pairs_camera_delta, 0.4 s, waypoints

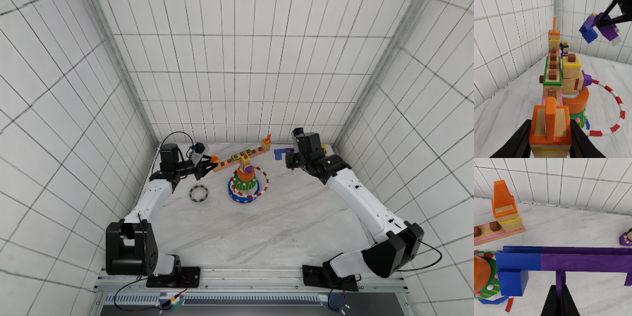R 227 -12 793, -9 -18 98, 99 -10 7, 4. L -98 17 795, 85 -19 50, 47 69 -55, 31. Camera 893, 0 -65 -76

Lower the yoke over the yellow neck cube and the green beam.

R: position x=-50 y=-38 z=-45 rotation rx=+17.8 ry=-6.1 rz=-1.9 grip=-4 | L: rotation rx=-0.1 ry=+0.0 rz=+0.0 grip=-31
